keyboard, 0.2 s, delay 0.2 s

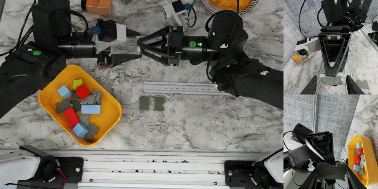R -21 492 278, -99 3 10, 4 99 16, 46. L -40 485 277, 96 26 12, 5 26 -96, 49. Camera 712, -5 95 30, 100 5 0

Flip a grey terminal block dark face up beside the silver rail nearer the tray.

R> d2 f1 x9 L> a2 f1
